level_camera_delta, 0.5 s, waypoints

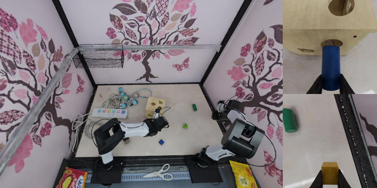R 558 789 437, 11 89 44, 96 1 -27, 25. L 98 794 402, 18 71 68, 96 1 -27, 28. Camera 884, -1 76 65, 100 1 0

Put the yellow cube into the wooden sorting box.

R503483504503503498475 L500500500500500500472
